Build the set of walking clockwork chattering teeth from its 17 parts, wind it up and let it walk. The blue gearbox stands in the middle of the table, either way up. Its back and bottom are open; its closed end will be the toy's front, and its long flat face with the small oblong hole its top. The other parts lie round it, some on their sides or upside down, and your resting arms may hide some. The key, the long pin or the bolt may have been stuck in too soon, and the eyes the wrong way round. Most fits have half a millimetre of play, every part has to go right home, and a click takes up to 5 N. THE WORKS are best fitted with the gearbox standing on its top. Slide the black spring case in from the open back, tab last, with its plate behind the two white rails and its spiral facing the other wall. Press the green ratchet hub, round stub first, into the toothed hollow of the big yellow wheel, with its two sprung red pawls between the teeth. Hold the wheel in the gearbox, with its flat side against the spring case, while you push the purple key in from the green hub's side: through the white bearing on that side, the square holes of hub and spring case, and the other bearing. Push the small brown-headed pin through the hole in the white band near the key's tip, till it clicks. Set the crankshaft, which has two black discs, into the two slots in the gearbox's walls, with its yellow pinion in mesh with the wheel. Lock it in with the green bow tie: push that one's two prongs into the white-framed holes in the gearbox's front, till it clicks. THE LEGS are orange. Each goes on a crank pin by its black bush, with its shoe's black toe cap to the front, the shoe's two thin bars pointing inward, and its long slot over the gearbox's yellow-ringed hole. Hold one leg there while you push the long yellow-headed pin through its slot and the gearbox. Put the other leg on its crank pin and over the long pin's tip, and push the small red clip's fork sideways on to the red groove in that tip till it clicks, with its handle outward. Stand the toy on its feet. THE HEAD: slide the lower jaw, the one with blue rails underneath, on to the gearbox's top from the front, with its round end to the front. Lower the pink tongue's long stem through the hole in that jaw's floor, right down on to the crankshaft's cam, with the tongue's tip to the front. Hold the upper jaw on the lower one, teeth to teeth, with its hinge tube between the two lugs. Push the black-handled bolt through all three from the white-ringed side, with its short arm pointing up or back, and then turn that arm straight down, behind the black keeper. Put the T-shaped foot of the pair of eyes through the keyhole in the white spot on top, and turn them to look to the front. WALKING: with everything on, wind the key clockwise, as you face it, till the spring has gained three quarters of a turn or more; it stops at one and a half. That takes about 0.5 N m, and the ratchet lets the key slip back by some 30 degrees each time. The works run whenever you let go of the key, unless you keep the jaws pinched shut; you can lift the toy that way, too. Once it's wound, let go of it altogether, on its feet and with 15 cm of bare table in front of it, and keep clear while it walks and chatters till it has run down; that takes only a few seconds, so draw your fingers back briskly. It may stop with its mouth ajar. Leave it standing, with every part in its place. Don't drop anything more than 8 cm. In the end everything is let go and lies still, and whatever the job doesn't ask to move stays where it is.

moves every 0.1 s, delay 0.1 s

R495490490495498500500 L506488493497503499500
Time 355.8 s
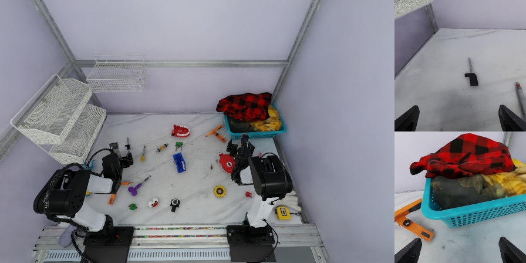C552 R561699387518522596598501481092 L396707372473540588596509526092

R491479480491495500500 L512476487493505499500
R486463468486492499500 L520458479490509498500
R480456461482490499500 L526450474487511497500
R476466453475488499500 L529455469480513497500
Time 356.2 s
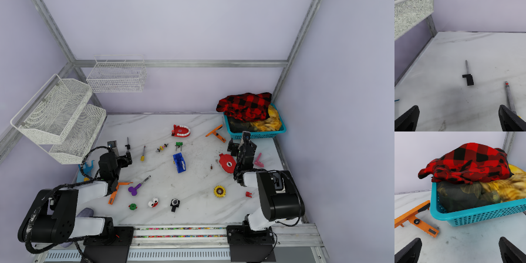C552 R559688381514526596599501485092 L399695368477541588597509521092

R476476451469487498500 L530465462474514497500
R477481447465487497500 L530472457470514497500
R477484443463487496500 L530474453470514498500
R477483439463487496500 L530471452471514497500
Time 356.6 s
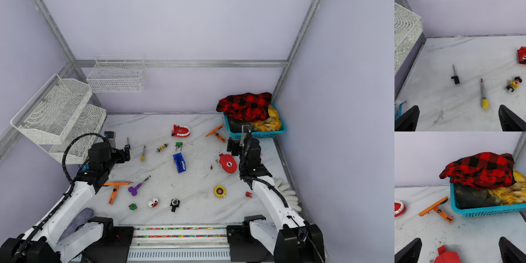C552 R552670369503541591600499497092 L408675361491552585599508506092

R479481436464487496500 L529467451472513497500
R481479435465488497500 L527463451473512497500
R483476434467488497500 L527464452474512497500
R485481440469490497500 L523472455475511498500
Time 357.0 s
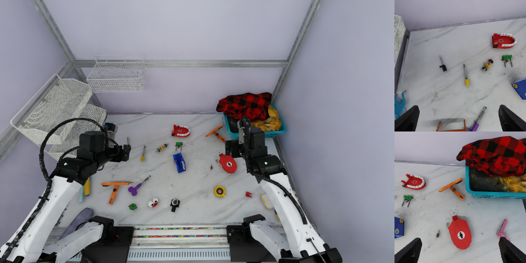C552 R543656355492564577599498512092 L418658351504568573599505490092

R488486444471491497500 L519477457477509499500
R495498458478495497500 L510491467482505499500
R500506471484498498500 L503501476487502500500
R503509481490500499500 L498507483491500500500
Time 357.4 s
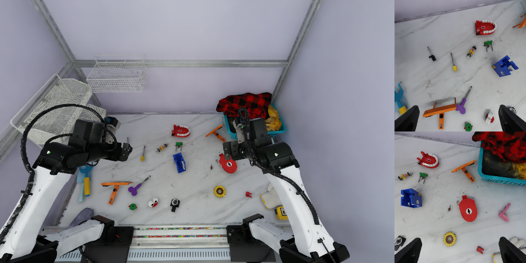C552 R539648343487578561598500522092 L424649343512579561598502479092

R502505488494501500500 L499504489495500500500
R501500493497501500500 L500500494
R500499495 L500499496
R500498497 L500498498
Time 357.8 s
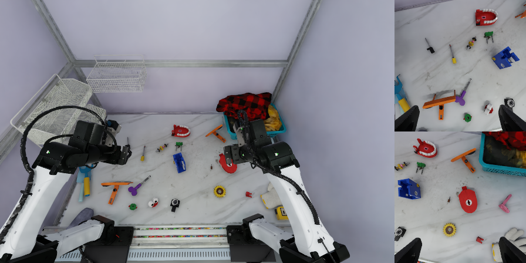C552 R540651340488582556598500521092 L424651340511582556598501479092

R499497499 L500497499
R499498500 L500497500
L500497500
hold
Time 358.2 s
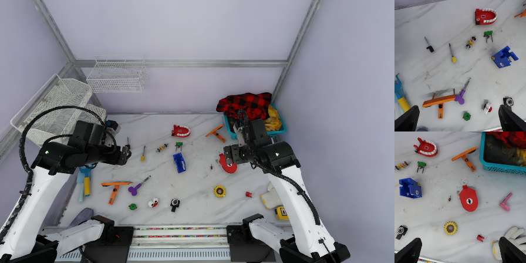C552 R539650339488583555598501521092 L424650339511582556598501479092

hold
hold
hold
hold
L509511495498500500470
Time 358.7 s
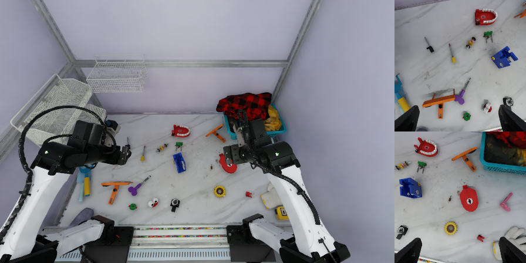C552 R539650339488583555598501521092 L424650339512582556598500479092

L518522490495500501470
L516523490495499501484
L514529490494497502500
L514531491495495503500
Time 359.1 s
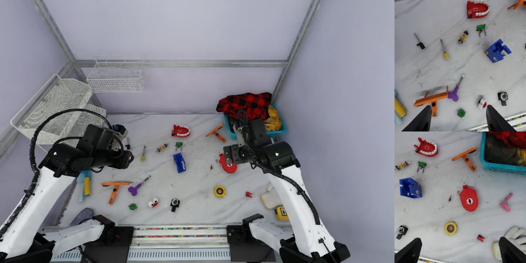C552 R539650339488583555598501521092 L430654336514585552597499476063

L519537488494496503500
L522538488494495503500
L521537490494494503500
L521538490494494503500
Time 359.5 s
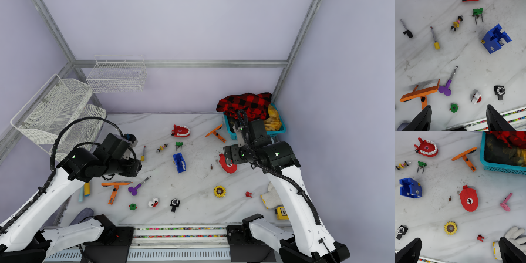C552 R539650339488583555598501521092 L437664330513589545597499475063

L514531495495494503500
L514531494495494503500
L516532493495494503500
L521539488494496504500
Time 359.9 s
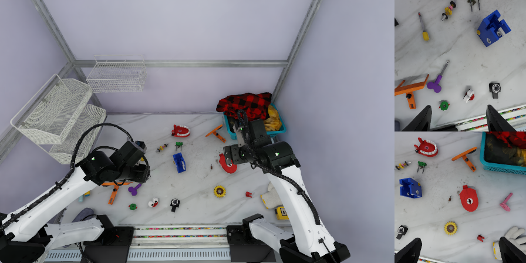C552 R539650339488583555598501521092 L444672327511591539597498477063

L515533491495496504500
L514533492495496504500
L516533491495495503500
L520540487494497504500
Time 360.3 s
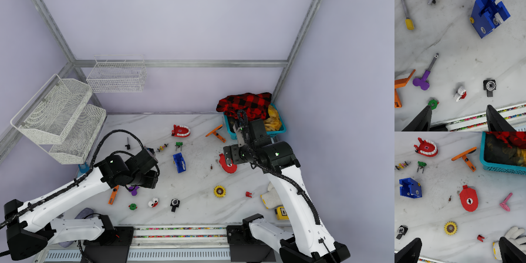C552 R539650339488583555598501521092 L451681323510594533598498478063

L514534489495497504500
L514534489495497504500
L516534488494497503500
L520541483492498504500
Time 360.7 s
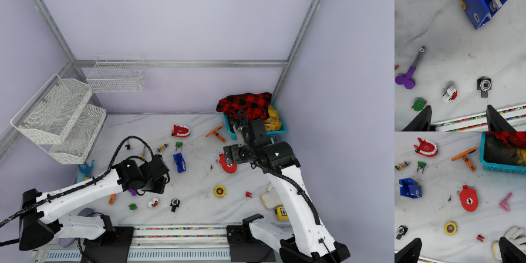C552 R539650339488583555598500521092 L458689320508595529598498479063

L513536486493498505500
L514535485493497504500
L514533485493497503500
L514535483492498504500
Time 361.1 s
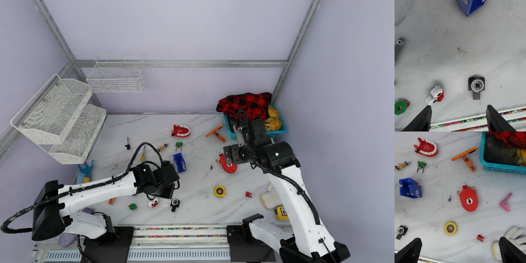C552 R539650339488583555598500521092 L465698316506597523598499480063

L511533484493499504500
L503524488495499504500
L501521490495499504500
L498520490495499505500
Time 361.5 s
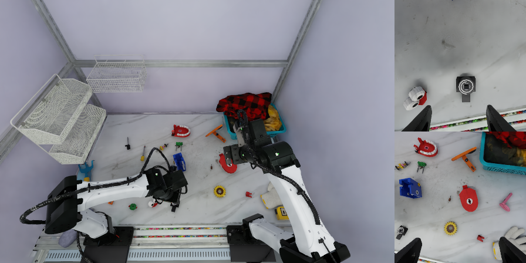C552 R539650339488583555598501521092 L471704313506598519598498480063

L498522489495499505500
L499520489496500505500
L498517490496500504500
L497517491496500505500
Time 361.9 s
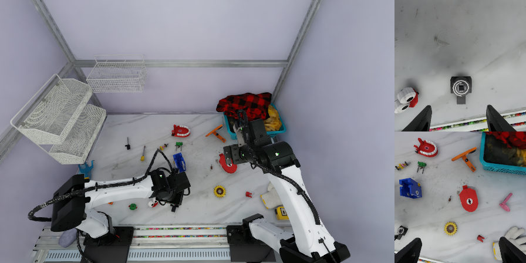C552 R539650339488583555598501521092 L474708312506599516598498481063

L496517491496500505500
L496517491496500505500
L495514492497500505500
L494511493497500505500
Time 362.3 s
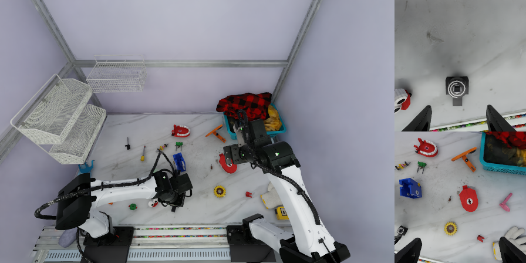C552 R539650339488583555598501521092 L475710311505599514598498481063

L492509494498500505500
L492508495498500505500
L492508495498500505500
L492508495498500505500
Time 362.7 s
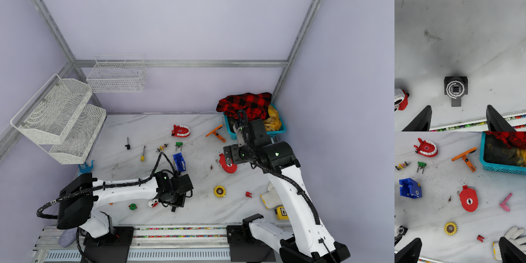C552 R539650339488583555598501521092 L476711310505599514598498482063

L492507495498500504500
L493505496499500503500
L494503497
L494503497
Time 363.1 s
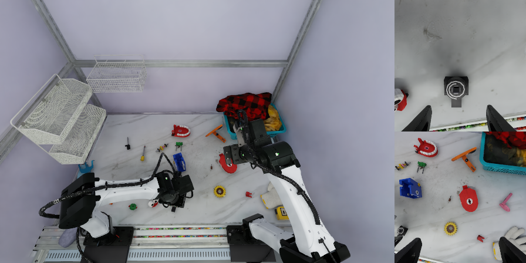C552 R539650339488583555598501521092 L475712310503599513598499482063

L494503498
L495503499
L497501500
hold
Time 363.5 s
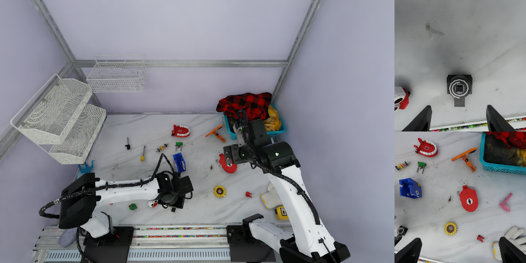C552 R539650339488583555598501521092 L474713309502599512598501482063

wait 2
L501508502499501500500
L502515502
L502516502
L504517502
L506513504499502498500
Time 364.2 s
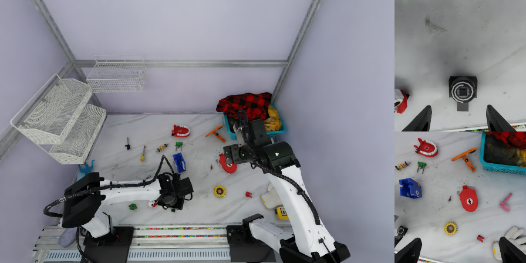C552 R539650339488583555598501521092 L473717309499599511598503482063

L506512504
L505512504
L504511504
L504511504
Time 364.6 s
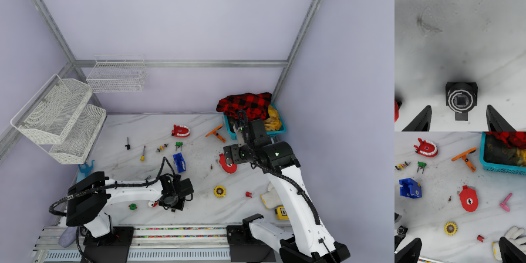C552 R539650339488583555598501521092 L473720309499599511598503481063

L504511504
L504510503
L504507503
L504504503
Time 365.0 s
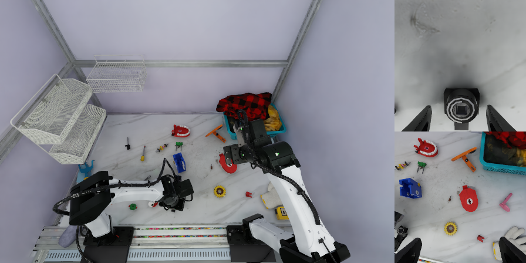C552 R539650339488583555598501521092 L473723309500599510598502481063

L504502503
L503502503
L502502502
L502501501
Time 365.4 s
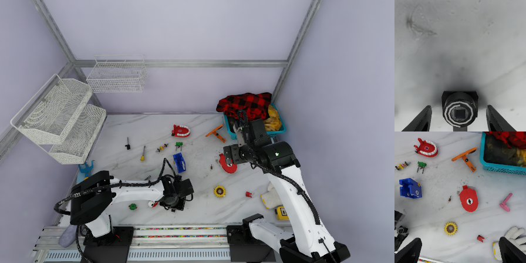C552 R539650339488583555598501521092 L474723310500599510598502480063

hold
hold
hold
L500500500500500500460
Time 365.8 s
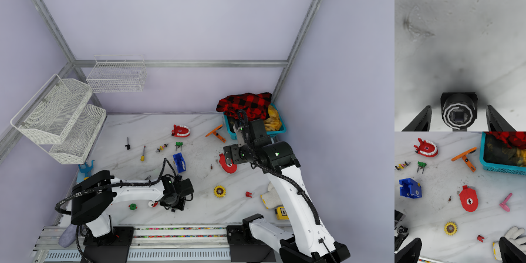C552 R539650339488583555598501521092 L474724310501599510598501480063

L500500500500500500460
L500500500500500500460
L500500500501500500460
L500500500501500500460
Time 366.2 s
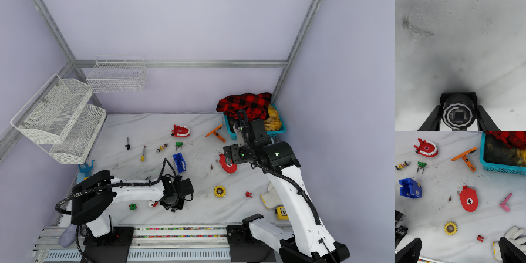C552 R539650339488582555598501521092 L474724310501600510598501480041

L500500500500500500460
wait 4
L499500500500500501522
L500500500500500501522
L500500500501500500520
hold
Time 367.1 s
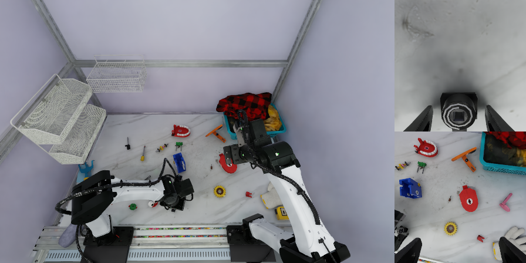C552 R539650339488582555598501521092 L474724310501600510598501480061

hold
hold
hold
hold
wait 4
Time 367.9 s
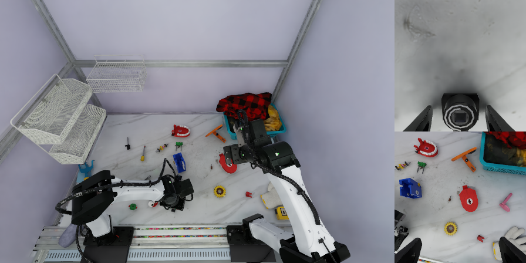C552 R539650339488582555598501521092 L474724310500599510598502480061

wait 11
L500491500
L500484499
L501478498
L501474498
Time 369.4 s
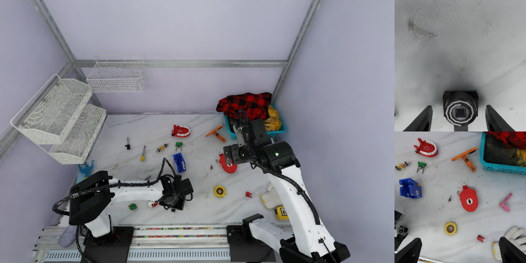C552 R539650339488582555598501521092 L474722310501599511598501480061

L503472498
L502472497
L501480497
L500488497
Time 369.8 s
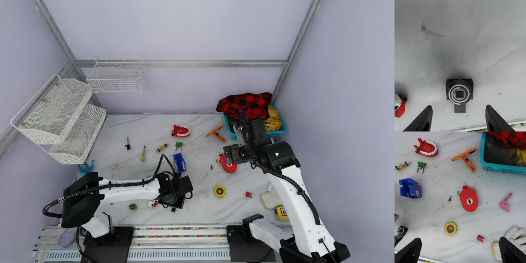C552 R539650339488582555598501521092 L474715310502599511598500480061

L500494498
L502496498
L503495499
L504496500
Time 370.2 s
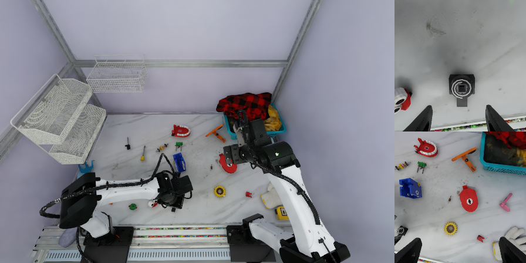C552 R539650339488582555598501521092 L473713309501599511598501480061

L502498501
hold
hold
hold
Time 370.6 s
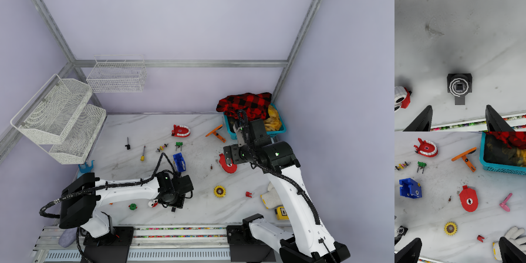C552 R539650339488582555598501521092 L474712309501599511598501480061

hold
R494507495498495500460 L490493505502502499500
R488513489495491499460 L480484510504503499500
R483520484493487498475 L469477515507505498500
R481524480491485498500 L461474517508507498500
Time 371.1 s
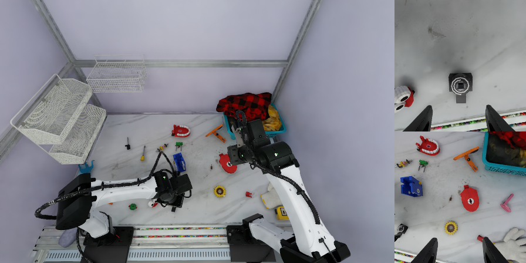C552 R537651338486583554597500525052 L473709311504599513598499479061

R483525479490485498500 L459479515508508500500
R483524478490485498500 L460481514507510501500
R483526477489484498500 L461482514507511502500
R483527475489484497500 L460482515507511502500
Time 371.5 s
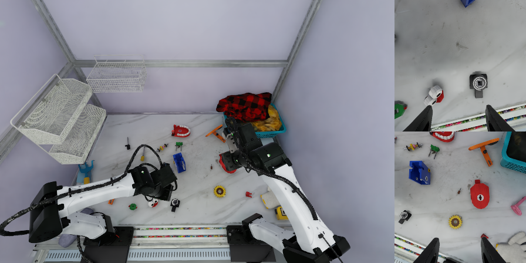C552 R531657334480587546592500539049 L462699316509597521597496475061

R483528474488484497500 L460482514508511502500
R483528474488484497500 L461482514508512501500
R484529475487484496500 L463482513508512501500
R484530475487484496500 L464482513507512501500
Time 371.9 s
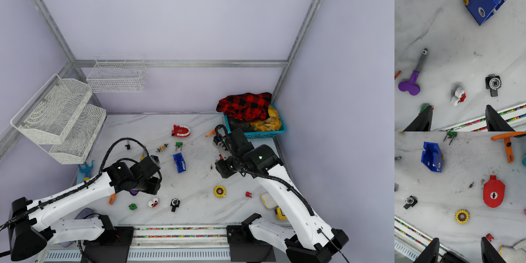C552 R525663329475590536584502554049 L450691322513595530595496470061

R484530474487484496500 L466483512506513501500
R484529474487484496500 L468482512506514500500
R484528474487483497500 L471479512507515499500
R483528474487483497500 L474475513508516498500
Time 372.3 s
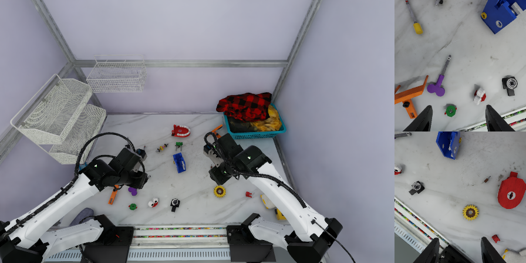C552 R519670324474594523575504566049 L437684327514592536594499466061

R484527475488484497500 L478473514509516497500
R480529473487482497500 L480472516509516496500
R478532471486480497500 L481472516510517496500
R485526476488485497500 L491479511508515497500
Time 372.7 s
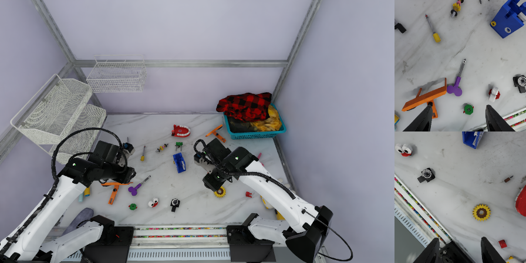C552 R513677318474596510562509578049 L426677331517590541592500461061

R485526475488484497500 L502487507506514497500
R483526473487482497500 L509493503504512498500
R487523475488485497500 L509495504504508497500
R486527473487484496500 L508494505504506497500
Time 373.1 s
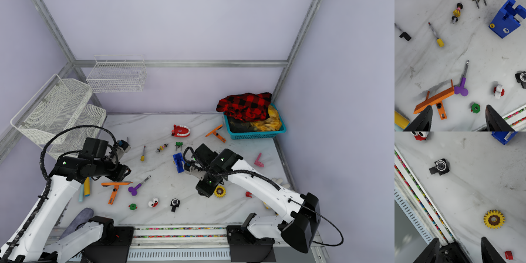C552 R506684313476597497548514586049 L423674332520589541589501454061

R485527471486483497500 L507494506504505497500
R489523474488485497500 L505494506504504498500
R488526472486484496500 L504495506504502498500
R488525471486483496500 L502496506503501499500
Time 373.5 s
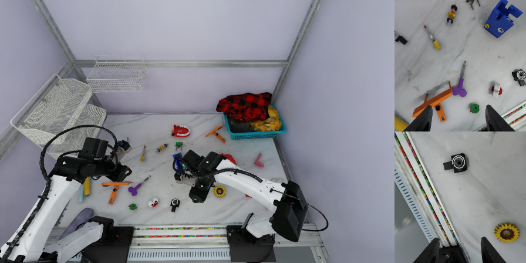C552 R500691308479597486535521591049 L424674332524588541587500450061

R491522473487485496500 L501497504
R492520475488486496500 L500498503
R493515477489488497500
R493514477489488497500
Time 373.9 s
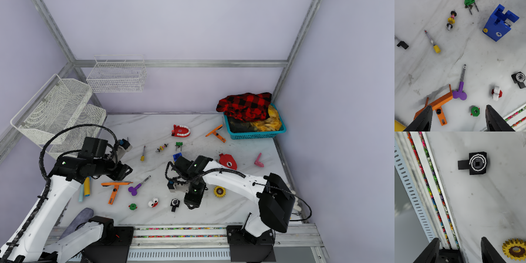C552 R495698302485596476522527594049 L425673334525587543586500449061

R494511479489489497500
R498505484491493498500
R500503485492494498500
R501503485492494498500
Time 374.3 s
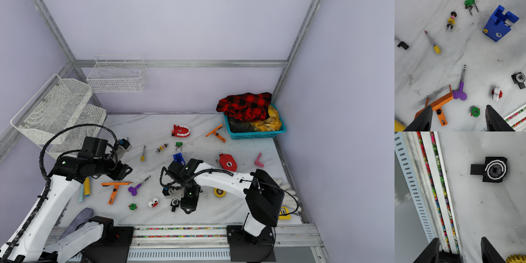C552 R491702299489595470513531594049 L425673334525587543586500449061

R501504484492494497500
R501505484491494496500
R502505485491494496500
R502504485491495496500
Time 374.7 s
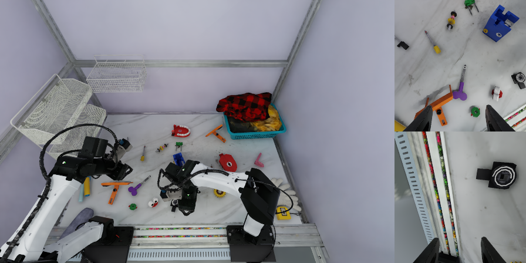C552 R489704298490594468508533594049 L425673334525587543586500449061

R505503485492496496500
R506501486493497497500
R507499488493498497500
R508499489493499497500
